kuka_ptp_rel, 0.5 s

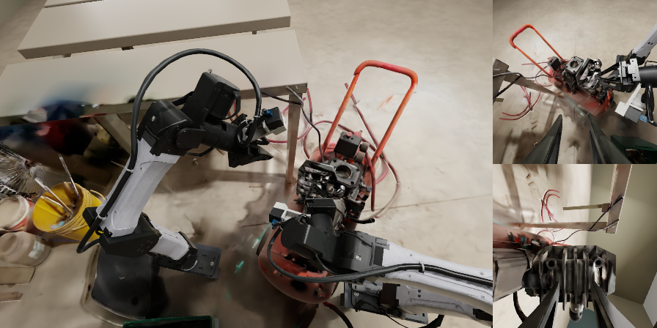R joints 81 71 61 -43 61 -40, 187 -54 720, 91 16 -38, 38 5 92, 41. L joints -35 85 117 -82 23 31, 227 73 849, 27 -66 -70, -95 -30 -9, 33. Camera -86 8 1343, 47 18 -87, 20 -98 -9

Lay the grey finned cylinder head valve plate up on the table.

R: PTP_REL {A1 5.15, A2 -10.21, A3 -14.95, A4 27.85, A5 -4.38, A6 -44.89}
R: GRIP(0.0)
L: PTP_REL {A1 -4.83, A2 0.40, A3 -0.68, A4 -0.91, A5 1.90, A6 2.21}
L: GRIP(33.5)
